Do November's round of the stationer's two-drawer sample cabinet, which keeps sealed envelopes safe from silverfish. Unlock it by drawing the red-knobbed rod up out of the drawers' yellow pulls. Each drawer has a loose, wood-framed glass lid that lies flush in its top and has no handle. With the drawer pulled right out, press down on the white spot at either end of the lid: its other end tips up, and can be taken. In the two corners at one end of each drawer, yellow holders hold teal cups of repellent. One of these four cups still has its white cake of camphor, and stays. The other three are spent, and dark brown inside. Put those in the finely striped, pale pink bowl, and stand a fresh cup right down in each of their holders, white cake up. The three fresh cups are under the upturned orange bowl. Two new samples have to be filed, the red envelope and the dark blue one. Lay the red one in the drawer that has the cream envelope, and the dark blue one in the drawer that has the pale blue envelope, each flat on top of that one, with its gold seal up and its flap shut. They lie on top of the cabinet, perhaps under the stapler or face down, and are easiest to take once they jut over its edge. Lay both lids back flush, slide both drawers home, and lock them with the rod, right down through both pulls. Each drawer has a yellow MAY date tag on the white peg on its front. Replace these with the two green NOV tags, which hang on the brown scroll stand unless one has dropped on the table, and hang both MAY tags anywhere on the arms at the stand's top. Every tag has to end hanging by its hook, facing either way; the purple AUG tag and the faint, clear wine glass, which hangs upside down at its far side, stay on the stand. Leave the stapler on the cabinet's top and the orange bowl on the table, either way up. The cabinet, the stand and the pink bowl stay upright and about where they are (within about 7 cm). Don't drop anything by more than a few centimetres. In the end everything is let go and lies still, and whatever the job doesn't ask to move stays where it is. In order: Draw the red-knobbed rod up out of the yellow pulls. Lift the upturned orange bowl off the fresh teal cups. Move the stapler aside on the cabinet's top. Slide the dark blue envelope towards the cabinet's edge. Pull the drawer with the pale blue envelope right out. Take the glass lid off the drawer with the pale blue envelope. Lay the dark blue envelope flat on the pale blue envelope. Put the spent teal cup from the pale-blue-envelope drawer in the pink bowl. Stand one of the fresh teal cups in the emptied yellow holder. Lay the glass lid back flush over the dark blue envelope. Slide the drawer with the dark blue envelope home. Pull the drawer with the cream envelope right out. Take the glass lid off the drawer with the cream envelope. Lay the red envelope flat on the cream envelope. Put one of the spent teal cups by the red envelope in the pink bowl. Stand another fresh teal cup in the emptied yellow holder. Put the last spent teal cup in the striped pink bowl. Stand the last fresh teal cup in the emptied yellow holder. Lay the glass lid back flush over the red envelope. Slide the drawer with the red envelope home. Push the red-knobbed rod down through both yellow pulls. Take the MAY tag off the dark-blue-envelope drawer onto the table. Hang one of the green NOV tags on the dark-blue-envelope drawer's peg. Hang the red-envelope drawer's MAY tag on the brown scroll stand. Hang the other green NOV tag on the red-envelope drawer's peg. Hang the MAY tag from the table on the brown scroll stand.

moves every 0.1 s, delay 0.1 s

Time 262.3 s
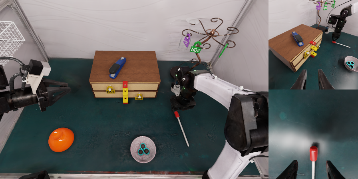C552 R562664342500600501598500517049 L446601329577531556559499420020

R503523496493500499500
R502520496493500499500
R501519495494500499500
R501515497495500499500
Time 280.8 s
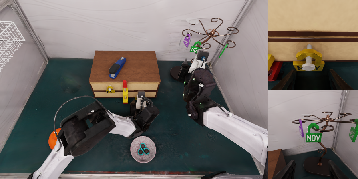C552 R568602369528500596596500472057 L512669360497536593600501503058

L498497507
L498497507
L499497504
L501498502
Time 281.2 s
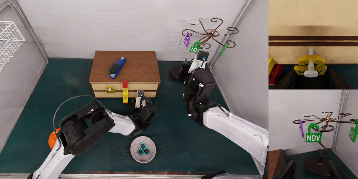C552 R568602369528500596596500472057 L511668362497536593600501503058

hold
hold
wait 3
L500500499500500500495
L500500499500500500495
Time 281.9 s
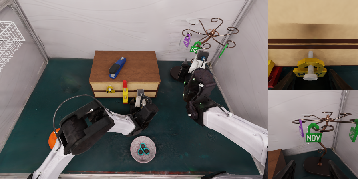C552 R568602369528500596596500472057 L512668362497536593600501503056

L500500499500500500491
L500500499500500500491
L500500499500500500491
L500500499500500500491
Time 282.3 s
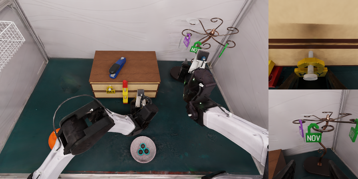C552 R568602369528500596596500472057 L512668362497536593600501503045

L500500499500500500491
L500500499500500500495
L500500500500500500495
L499497499499500500495
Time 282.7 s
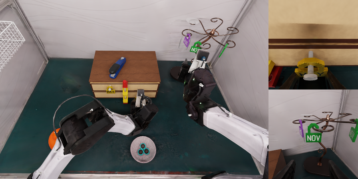C552 R568602369528500596596500472057 L512668362497536593600501503044

L499493499499500500506
L500488499
L500484499
L500484500
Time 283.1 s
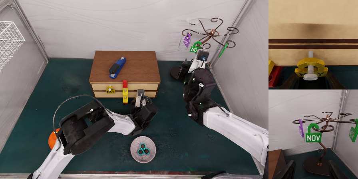C552 R568602369528500596596500472057 L512668362497537593600502503044

L500485500
L500485501
L501485501
L501485501
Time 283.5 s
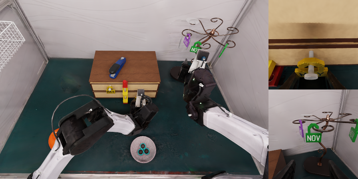C552 R568602369528500596596500472057 L511668362497537593600503502044

L501485501
L501486501
L502488501502500497500
L501494501
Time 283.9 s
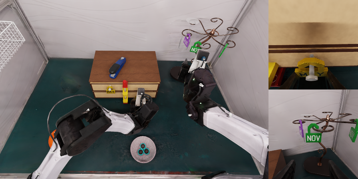C552 R568602369528500596596500472057 L511665362497537593600502502044

L501498501
L501498501
L501498501
L501498501
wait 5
L504499500
L508499499500499500500
L513499499
L517498501
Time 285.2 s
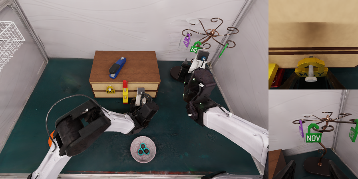C552 R568602369528500596596500472057 L512665362497538593600501502044

L521499501
L521501500
L519503499502499501500
L519505499
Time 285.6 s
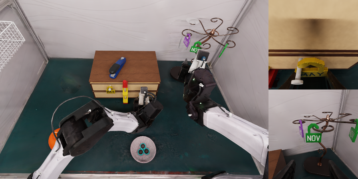C552 R568602369528500596596500472057 L515664363495538593600501505044

L519504498
L519504497500503500500
L519504497499505499500
L519504497499505499500
